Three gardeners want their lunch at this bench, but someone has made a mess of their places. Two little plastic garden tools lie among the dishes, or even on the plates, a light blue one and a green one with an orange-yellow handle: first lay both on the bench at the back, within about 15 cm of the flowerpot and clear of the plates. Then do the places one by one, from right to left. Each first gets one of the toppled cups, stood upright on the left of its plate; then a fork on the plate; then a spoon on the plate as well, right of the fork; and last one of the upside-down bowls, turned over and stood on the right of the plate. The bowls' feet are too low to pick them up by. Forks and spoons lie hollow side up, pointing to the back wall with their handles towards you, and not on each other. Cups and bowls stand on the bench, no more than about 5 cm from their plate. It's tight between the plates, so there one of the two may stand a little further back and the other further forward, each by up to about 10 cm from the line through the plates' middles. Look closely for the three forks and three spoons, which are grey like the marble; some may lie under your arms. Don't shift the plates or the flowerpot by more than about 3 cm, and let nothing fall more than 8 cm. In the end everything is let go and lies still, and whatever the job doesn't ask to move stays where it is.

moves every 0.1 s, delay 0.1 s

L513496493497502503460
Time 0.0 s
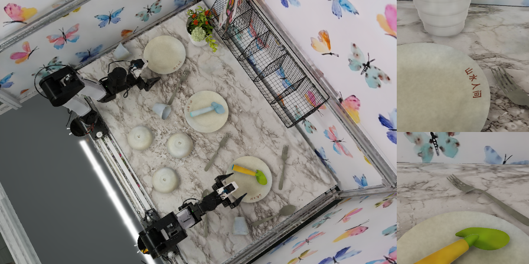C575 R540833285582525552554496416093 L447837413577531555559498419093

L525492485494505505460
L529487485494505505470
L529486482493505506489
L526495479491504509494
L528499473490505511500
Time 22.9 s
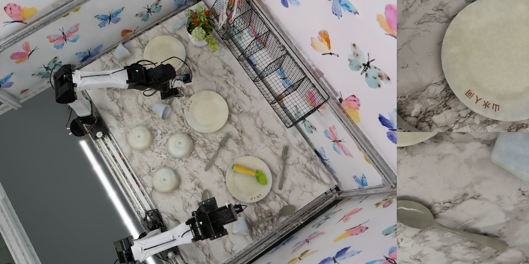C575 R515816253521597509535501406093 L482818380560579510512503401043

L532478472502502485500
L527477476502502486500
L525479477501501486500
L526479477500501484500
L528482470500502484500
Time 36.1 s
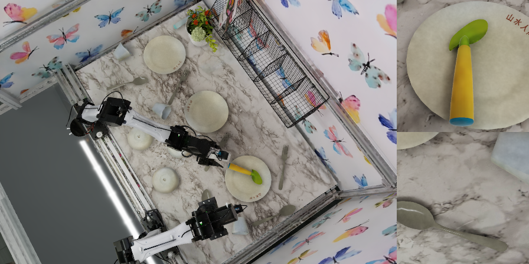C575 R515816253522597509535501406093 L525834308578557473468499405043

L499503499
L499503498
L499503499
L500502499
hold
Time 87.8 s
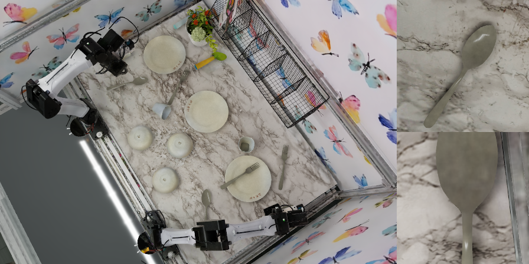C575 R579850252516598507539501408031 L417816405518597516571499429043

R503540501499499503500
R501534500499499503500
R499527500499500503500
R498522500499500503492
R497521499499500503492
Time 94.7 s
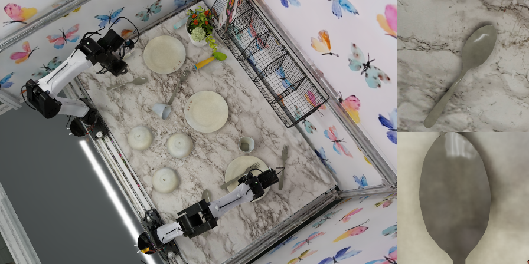C575 R553851282509599507551501414023 L417816405518597516571499429043

R493520500497499504500
R493518499498499504500
R494514499498499503500
R496507499
hold
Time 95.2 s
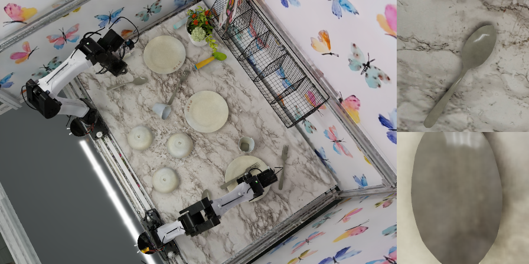C575 R552856282506600505551501414023 L417816405518597516571499429043

hold
hold
hold
R499484500 L511502496496506500494
R498469500501501500500 L522505491493511499494
R499464501 L524505491492512499488
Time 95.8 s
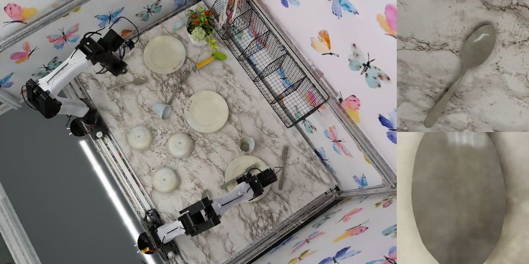C575 R551855282505600504552501414023 L419817404518598512568497427036

R494455505504504497540 L528504488491513497488
R486448508506506496540 L529501487491514496488
R481443511508508496540 L532501485490515496488
R473449514509510497530 L534503483489515496488
R466460515509511499521 L534504482489515496489
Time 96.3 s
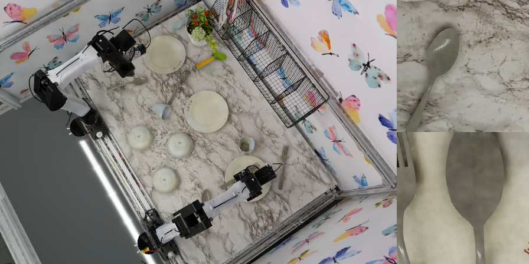C575 R548841285510599508548502412086 L429819401520598500556488418015

R461469517509511501506 L533504481489515496491
R459475519510511501500 L534504479488515496493
R459477520511512501500 L534505478488515496495
R460478519511512500500 L534505477488515496500
R462480521512513500500 L533506476487514496500
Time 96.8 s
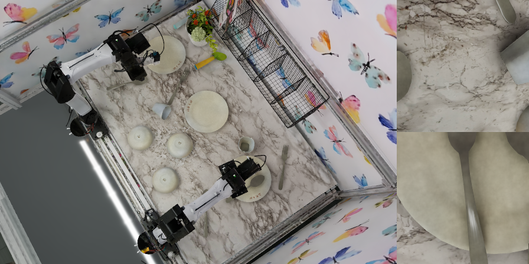C575 R529834292509599514539510408092 L442823394521596482539475411000

R463483522513513500500 L534505475487514496500
R463486521513513500500 L534506474487514496500
R463486521514513501500 L534506473487514496500
R463486521515513502500 L533507472486514496500
R464486522515513502500 L532507472486514496500
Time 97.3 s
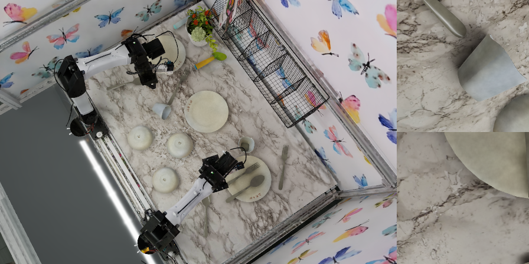C575 R512833298509597523529520406092 L454827385519592467523463410000

R463486522515513503500 L531508470485514496500
R463487523515513504500 L530508468485514496500
R463487522515513505500 L529508467485513497500
R463488522514513507500 L529508466484513497500
R463489523514513508500 L528509466484513497500
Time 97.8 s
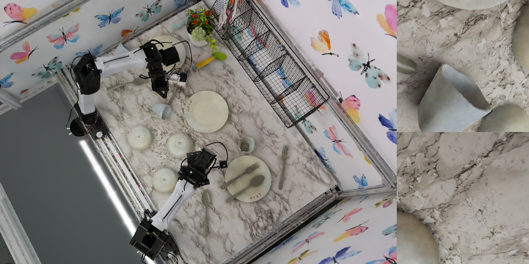C575 R497833304507595532519530407092 L464832377515587453509452413000

R466489522514513508500 L525509467484512498500
R476489517512511506500 L517506474487509499500
R481489516511510505500 L513504476488508499500
R484489515510509504500 L511502478488507499500
R484491514509507504500 L511503478489506500500
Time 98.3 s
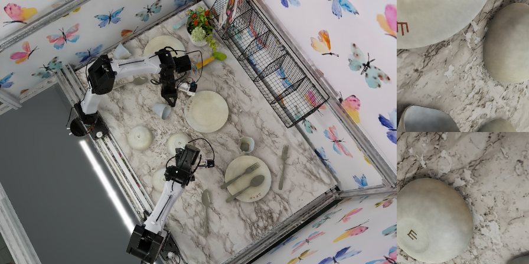C575 R485833310503592539507539408092 L472836369511581443497442418000

R486491512508506504500 L510504479489506500500
R490490511508505504500 L507504481490505501500
R491489511508505503500 L506502484491504501500
R492489510508504503500 L505502486492503501500
R491489509507504502500 L505501486492503501500
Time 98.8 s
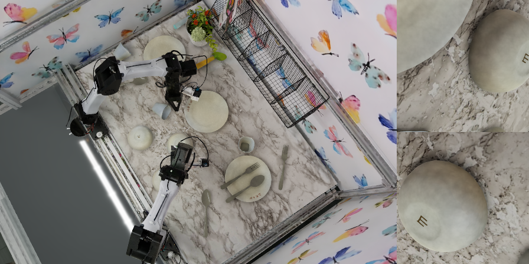C575 R479834312500591542501542409092 L476838365508577437493438422000

R492489509507503502500 L505502485492503501500
R493490508507503502500 L505502486492503501500
R496490507506503501500 L502502487493503501500
R498489506506502501500 L501500490493502501500
R500488506506502500500 L500499491494501501500
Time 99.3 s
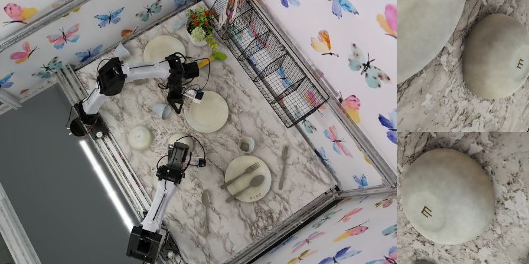C575 R477834313500590543499543410092 L477838363508576435490436424000

R501488505505501500500 L500500492494501502500
R501489504505501500500 L500500492495501502500
R500489504505501500500 L500500493495501502500
R500490504505501500500 L499500495497501501500
R500493503503501500500 L499499497
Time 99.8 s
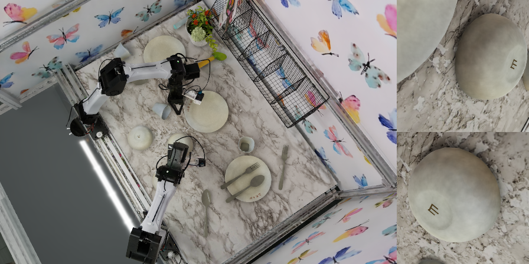C575 R477832314501588547498547412092 L477839361506573432491432427000

R500498502
hold
hold
hold
R499514507 L501512494501500503500
R498527514 L502523486501500505500
